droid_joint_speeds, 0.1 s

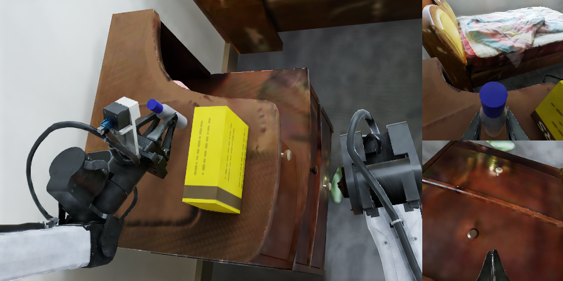R joints 14 189 93 26 -34 97, 363 -40 124, 16 61 -77, -95 -12 -29, 0. L joints 5 97 17 58 23 9, 375 190 565, 89 -31 -32, -34 -94 -2, 26. Camera 148 -200 1196, 26 41 -87, 12 -91 -39

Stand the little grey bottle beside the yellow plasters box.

[0.00, 0.00, 0.00, 0.00, 0.00, 0.00, 1.00, 0.02, 0.07, -0.03, 0.13, 0.03, 0.00, 0.77]
